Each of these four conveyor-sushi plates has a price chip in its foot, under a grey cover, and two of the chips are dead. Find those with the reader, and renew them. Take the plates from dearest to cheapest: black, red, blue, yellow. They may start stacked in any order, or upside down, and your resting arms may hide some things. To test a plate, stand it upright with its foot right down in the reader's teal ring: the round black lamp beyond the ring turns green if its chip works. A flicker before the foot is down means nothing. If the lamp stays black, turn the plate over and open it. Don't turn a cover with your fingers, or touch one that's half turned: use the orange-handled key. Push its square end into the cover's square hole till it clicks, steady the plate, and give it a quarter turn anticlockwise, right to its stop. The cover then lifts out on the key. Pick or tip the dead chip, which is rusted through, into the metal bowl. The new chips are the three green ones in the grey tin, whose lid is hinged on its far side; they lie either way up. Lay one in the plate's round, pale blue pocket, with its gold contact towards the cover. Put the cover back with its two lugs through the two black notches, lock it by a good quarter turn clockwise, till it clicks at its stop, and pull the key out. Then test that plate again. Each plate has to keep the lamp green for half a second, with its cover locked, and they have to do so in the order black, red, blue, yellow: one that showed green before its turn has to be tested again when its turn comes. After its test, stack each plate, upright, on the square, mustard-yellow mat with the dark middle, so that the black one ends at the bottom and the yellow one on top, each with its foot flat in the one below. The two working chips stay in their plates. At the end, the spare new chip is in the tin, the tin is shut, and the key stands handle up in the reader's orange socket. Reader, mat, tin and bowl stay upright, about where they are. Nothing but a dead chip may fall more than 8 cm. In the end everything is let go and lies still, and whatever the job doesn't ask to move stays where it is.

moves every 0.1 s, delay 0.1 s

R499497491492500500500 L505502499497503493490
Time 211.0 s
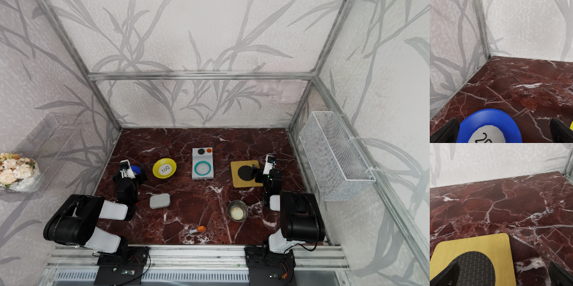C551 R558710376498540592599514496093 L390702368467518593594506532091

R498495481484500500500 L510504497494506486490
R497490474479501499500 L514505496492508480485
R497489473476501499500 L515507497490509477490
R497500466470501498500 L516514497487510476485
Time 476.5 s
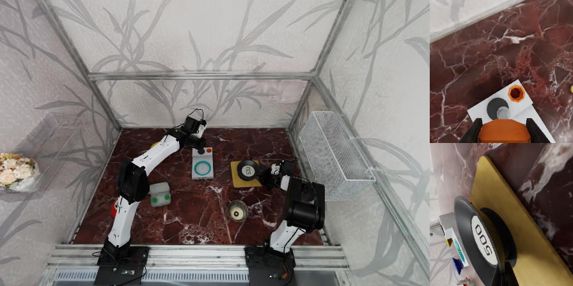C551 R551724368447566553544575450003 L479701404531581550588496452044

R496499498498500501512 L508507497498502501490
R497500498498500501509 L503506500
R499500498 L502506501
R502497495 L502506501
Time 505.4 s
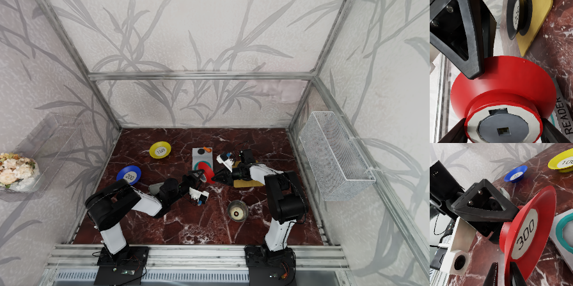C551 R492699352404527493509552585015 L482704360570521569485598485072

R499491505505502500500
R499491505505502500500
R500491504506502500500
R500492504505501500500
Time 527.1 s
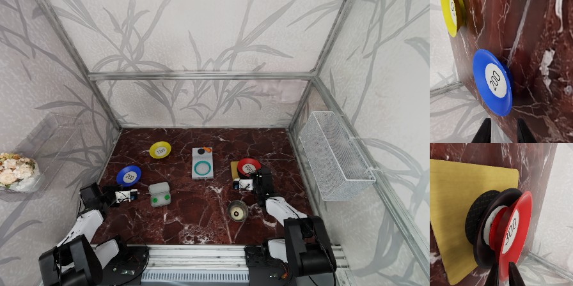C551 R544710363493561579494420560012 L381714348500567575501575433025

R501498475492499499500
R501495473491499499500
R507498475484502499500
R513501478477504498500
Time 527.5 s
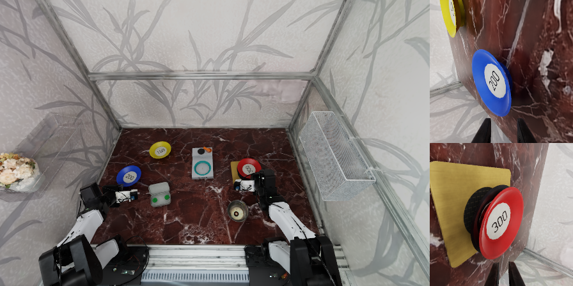C551 R544705358493561579494421561012 L381715348501567574502574433025

R518503482474506499500
R518506480474506499500
R514513477475505499500
R509516476477503500500
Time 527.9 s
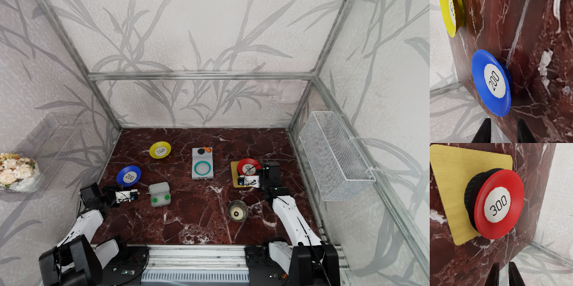C551 R550701357499573568498432573012 L381715348501567574502574433025

R507513479480503500500
R507510481482503501500
R506507483483503501500
R507506484483503501500
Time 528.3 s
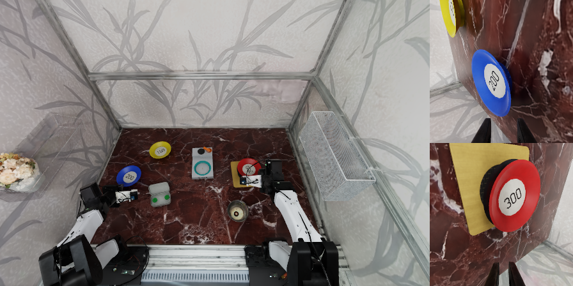C551 R553701355501580561500439580012 L381715348501567574502574433025

R506506484483503501500
R504507485485502501500
R501508485488501501500
R499509486490501501500
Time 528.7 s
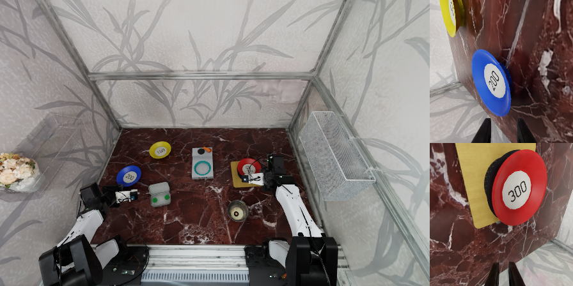C551 R555701354503584554502446584012 L381715348500567574502574433025

R499508487491501501500
R499507489492501501500
R499506490493501501500
R499505491494500501500
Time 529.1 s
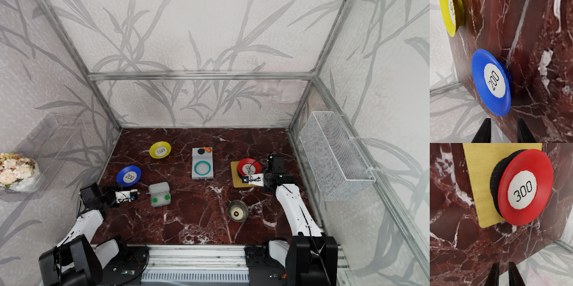C551 R555702353503586551502449586012 L381715348500567574502574433025

R499504493495500501500
R499503495497500501500
R499501498
hold
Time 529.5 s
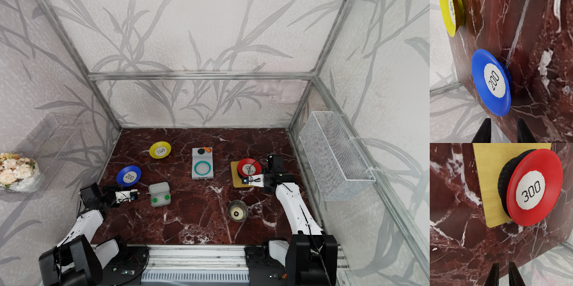C551 R555703351502588548502452588012 L381715348500567574502574433025

hold
hold
hold
hold
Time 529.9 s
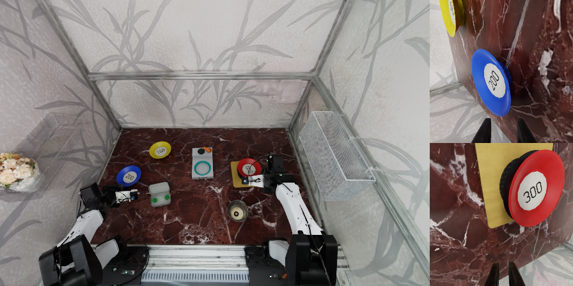C551 R554703351502588548502452588012 L381715348500567574502574433025

hold
L498505504500500500493
L496509507500500500493
L496510508
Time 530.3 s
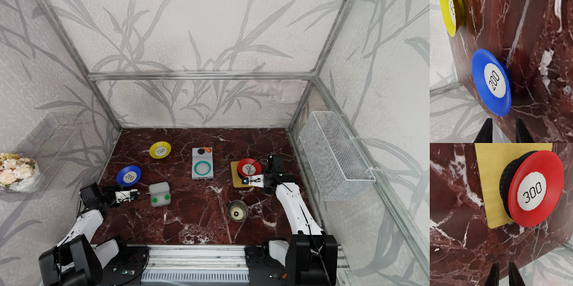C551 R554703351502588548503452588012 L380716348501568574502574432019

L496508509
L496505509503500502500
L496506509
L497505507
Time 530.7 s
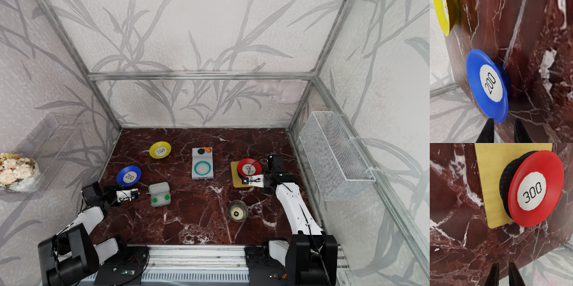C551 R554703351502588548503452588012 L379718351501567574502574433019

L498507505
L499508505
L500510504
L501509502
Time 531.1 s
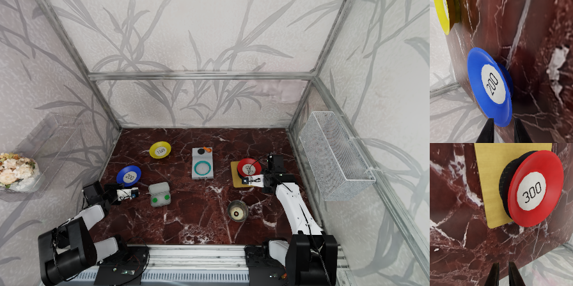C551 R554703351502588548503452588012 L379719353500567575501575433019

L501507500
L500506499
L501507497
L501508496
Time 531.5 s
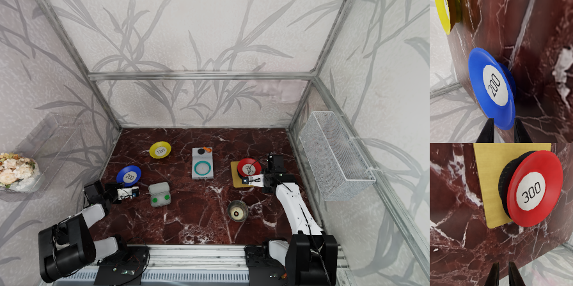C551 R554703351502588548503452588012 L379719354500566576501576434019

L502508496
L502508496
L501506497
L501502499
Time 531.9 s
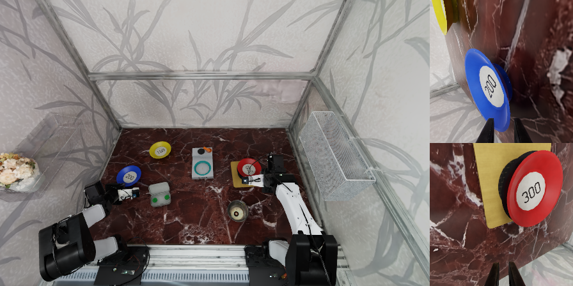C551 R554703351502588548503452588012 L379721353500566575501575434019

L500500500
hold
L500502501
L500503504
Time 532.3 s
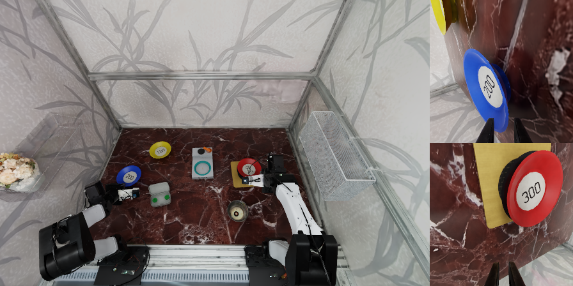C551 R554703351502588548503452588012 L379721353500566575501575434019

L501504505
L500503507
L499502508
L498502509
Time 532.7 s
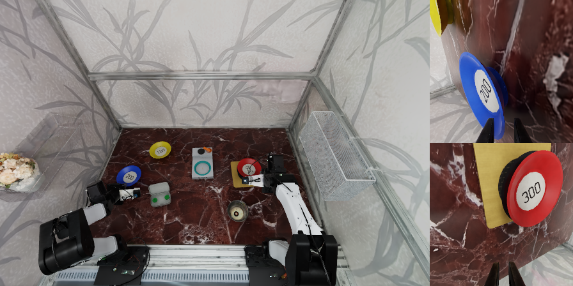C551 R554703351502588548503452588012 L380723354501568574502574432019

L498502511
L497501512
L497498510
L496494509
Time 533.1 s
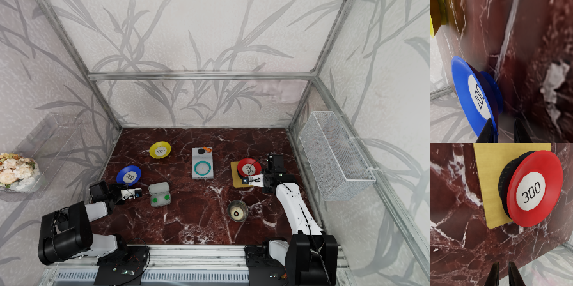C551 R554703351502588548503452588012 L380726355501568573502573432019

L496492508
L497493506
L497494506
L497494506
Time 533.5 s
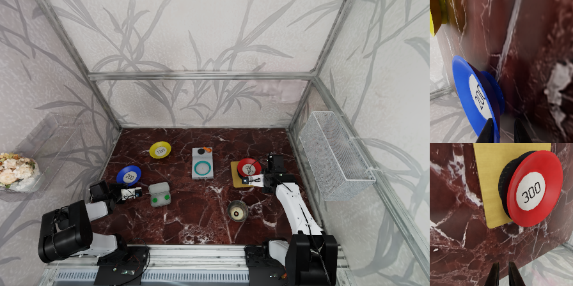C551 R554703351502588548503452588012 L380726356500568574502574432019

L498495505501500500488
L498497504501500500488
L500500501500500500488
L500502499500500500494
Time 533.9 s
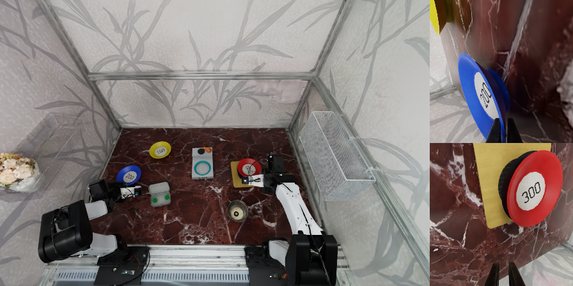C551 R554703351502588548503452588012 L379724357500567575501575434004

hold
hold
hold
hold
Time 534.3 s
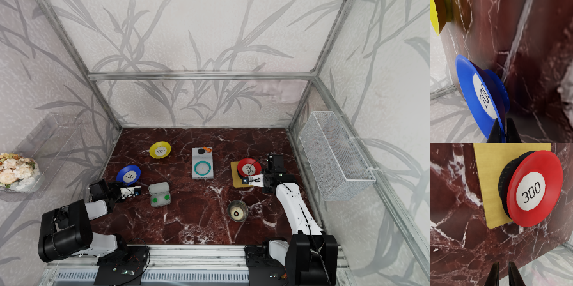C551 R554703351502588548503452588012 L379724357500566575501575434004

hold
L501496502
L501490505
L500484504
L500478503
L500471501
L500466500
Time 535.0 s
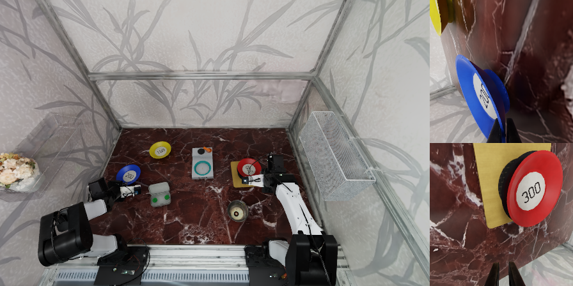C551 R554703351502588548503452588012 L379721357500567574502574433004

L500474500
L500484500
L501493499
L501494500
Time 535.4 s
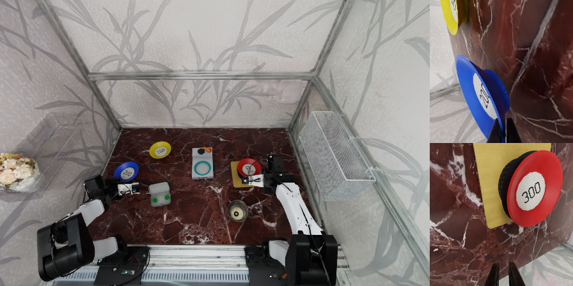C551 R554703351502588548503452588012 L380717357500568573502573432004

L499491503
L499490504
L499489505
L499490504
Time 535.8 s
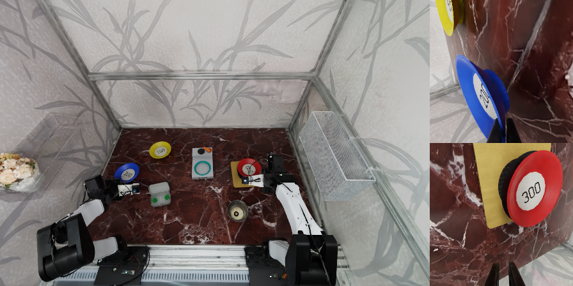C551 R554703351502588548503452588012 L379716357500568573502573432004

L499494503
L500498501
hold
hold
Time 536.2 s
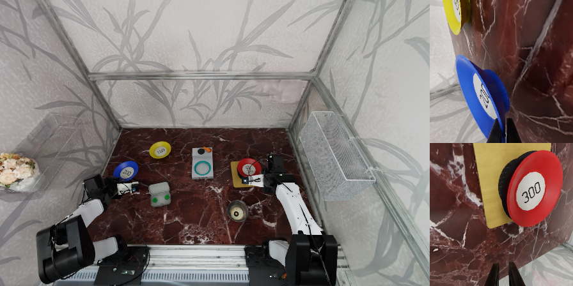C551 R554703351502588548503452588012 L379714358500567575501575433004

L515498502499501499497
L529495504498502499497
L540493505497503500497
L539492505496500500497
L535493503496498501497
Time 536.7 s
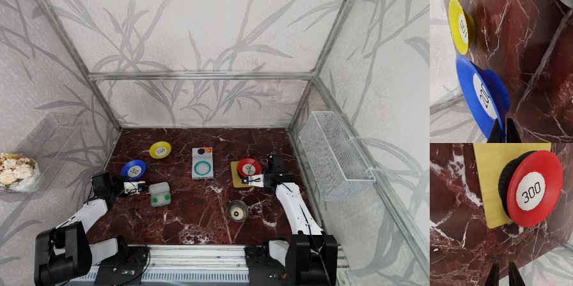C551 R554703351502588548503452588012 L395711360507568573496574432004

L521497501496495501497
L520498501496495501497
L523498502496495501497
L531495505496496502497
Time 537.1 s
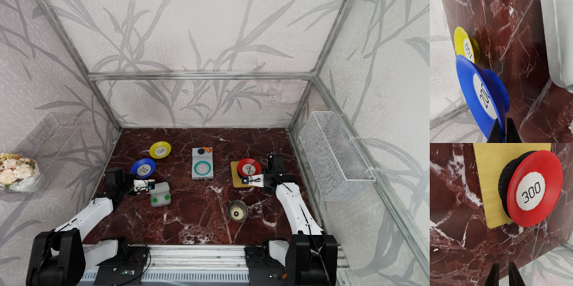C551 R554703351502588548503452588012 L406710361509570571494572430004

L524497504497496501497
L521500504497495502497
L523504504497495503497
L531503505497496503497
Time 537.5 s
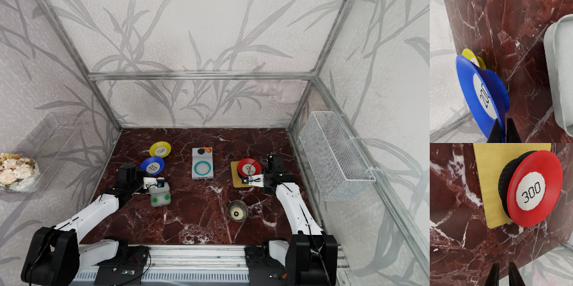C551 R554703351502588548503452588012 L416708362510571570493570429004

L524502506498496503497
L522501507500495503497
L524502507500495503497
L531503508500496504497
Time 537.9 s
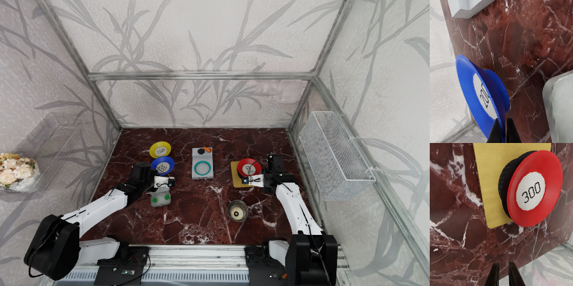C551 R554703351502588548503452588012 L428708363511572568490569428004

L525502507500496503497
L524502508501496503497
L525503508501496503497
L531505510502496504497
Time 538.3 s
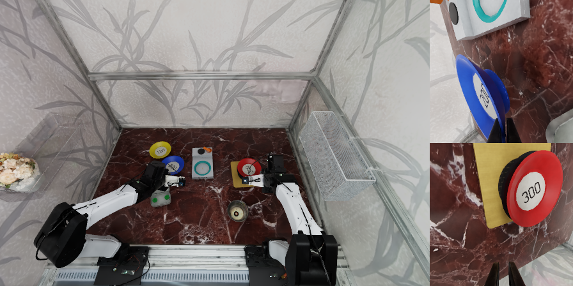C551 R554703351502588548503452588012 L440708364512573568488569428004

L525505507502497503497
L524505508503497503497
L526505509504497503497
L534504513505497502497
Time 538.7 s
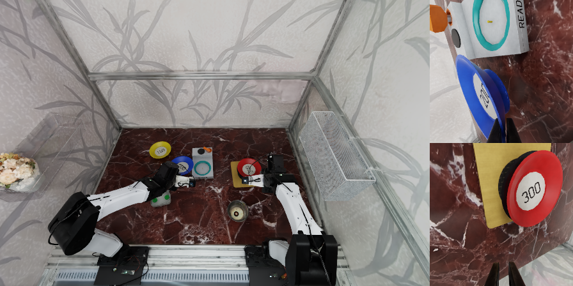C551 R554703351502588548503452588012 L453710365513573567485568429004

L528503511505498501497
L527503511506497501497
L524502512506497501497
L526503513506497501497
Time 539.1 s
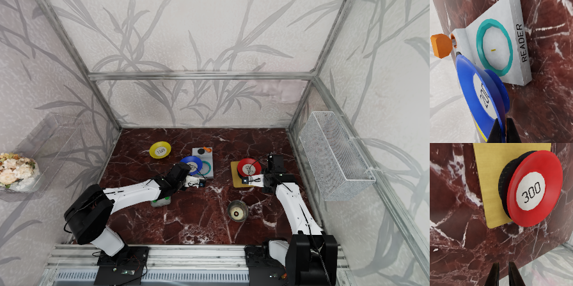C551 R554703351502588548503452588012 L463711366514572568483569430004

L524503511506497501497
L517502510506497501497
L512502509506496502497
L508502509505496502497
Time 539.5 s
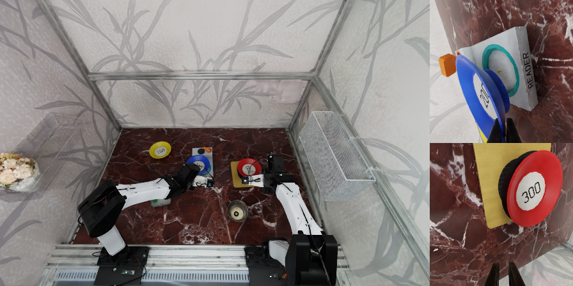C551 R554703351502588548503452588012 L471712368516570569482571432004

L507502509505497502497
L506502508504497501497
L506503508504497501497
L507503507504497501497
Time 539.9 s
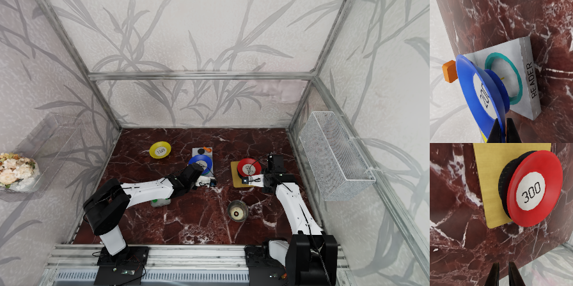C551 R554703351502588548503452588012 L474712368516570570482572433004

L507503507504497502497
L504503507504497502497
L500502507504496502497
L497502506504496502497
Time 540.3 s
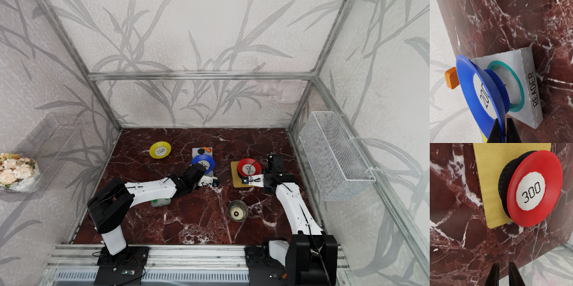C551 R554703351502588548503452588012 L476713369517569570482572433004

L497502506503496502497
L498502505503497502497
L498502505503497502497
L497503504503497501497
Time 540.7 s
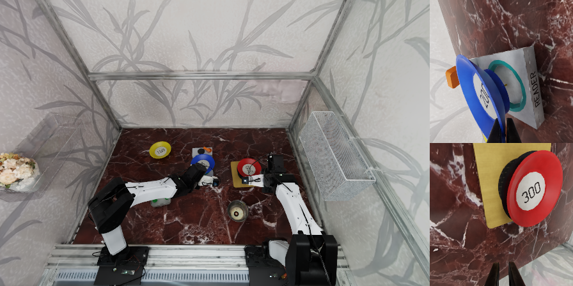C551 R554703351502588548503452588012 L476713369515569571482573434004

L498501503502498501497
L499500502
hold
hold
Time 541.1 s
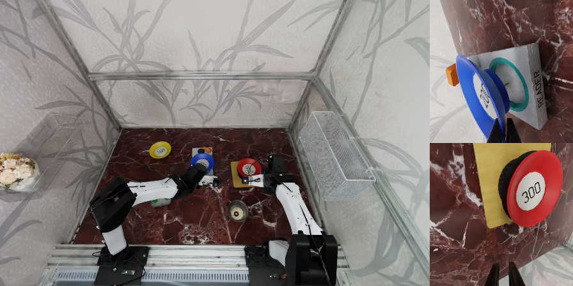C551 R554703351502588548503452588012 L476713370513567573483574435004

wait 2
L500505499
L499509499
L499513499
L498515499
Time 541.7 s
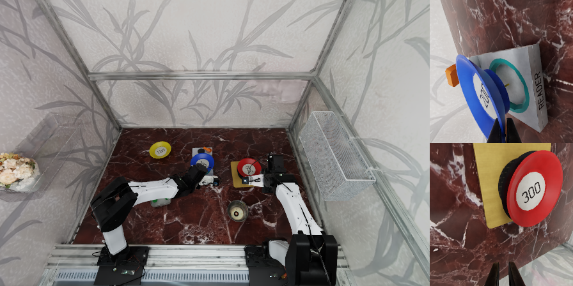C551 R554703351502588548503452588012 L476714371514567573483575436004

L497515498
L496515497
L496513497
L496513497
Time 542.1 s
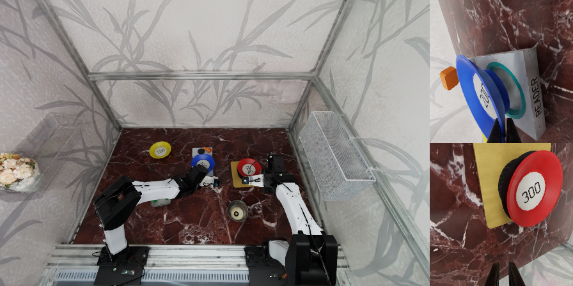C551 R554703351502588548503452588012 L476716371514566574483575436004

L495513497
L495514497
L495514497
L495514497
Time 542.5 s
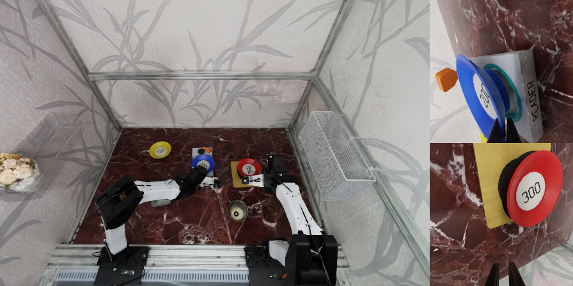C551 R554703351502588548503452588012 L477719371514566574483575436004

L495512497
L495510497
L494509497498500500514
L494508498498500499505
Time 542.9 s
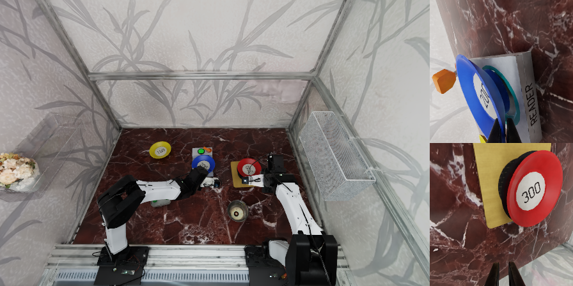C551 R554703351502588548503452588012 L477719371515565574484576436008

L494508499498500499508
L496507499497501498500
L497505499497501498500
L496506499497501499500
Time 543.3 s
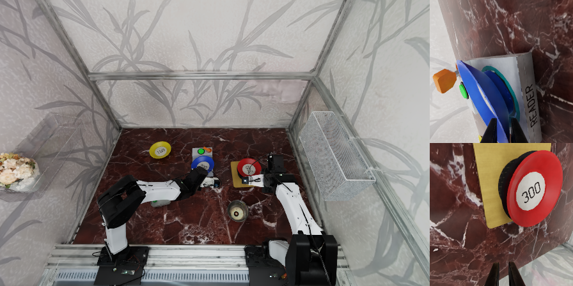C551 R554703351502588548503452588012 L477719372516565574485576437013

L495506498
L495506498
L495506498
L496505498
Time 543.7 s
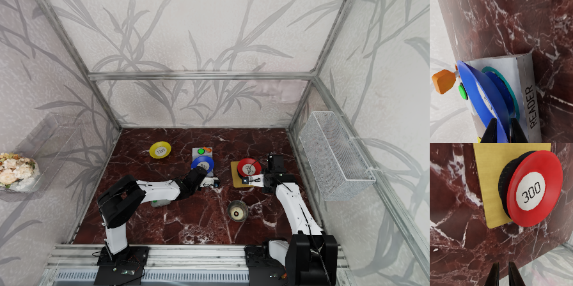C551 R554703351502588548503452588012 L476720372516566574486575436013

L498503498
L499502498
L499501498
hold
